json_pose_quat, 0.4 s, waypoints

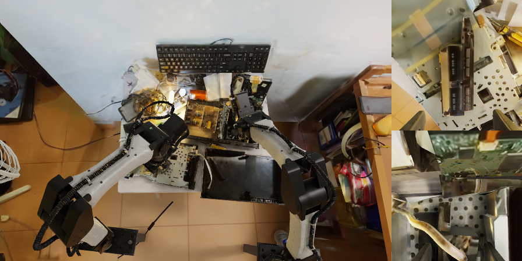R 488 -125 49, 52 -3 -85, -8 -100 -1, 51. L 275 159 113, 11 12 -99, 82 -58 2, 67. Camera 44 21 926, 39 2 -92, 10 -100 2
{"right": {"position": [0.488, -0.125, 0.049], "rotation": [0.007, 0.962, -0.038, 0.271], "gripper": 0.051}, "left": {"position": [0.275, 0.159, 0.113], "rotation": [0.028, -0.885, -0.459, -0.078], "gripper": 0.067}}

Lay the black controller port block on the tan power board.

{"right": {"position": [0.476, -0.126, 0.066], "rotation": [0.006, 0.963, -0.036, 0.268]}, "left": {"position": [0.276, 0.164, 0.093], "rotation": [0.032, -0.883, -0.462, -0.076], "gripper": 0.066}}
